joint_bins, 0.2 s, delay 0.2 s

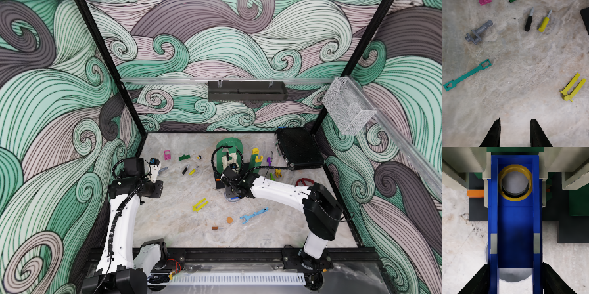R joints 53 104 73 -40 18 40, 283 -11 85, 46 7 -89, 17 -99 1, 54. L joints 11 59 59 -64 9 17, 235 324 189, 46 -6 -89, -14 -99 0, 31. Camera -126 57 887, 64 0 -76, 0 -100 0

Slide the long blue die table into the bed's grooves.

128 128 128 128 128 128 137 128 128 128 128 128 128 87
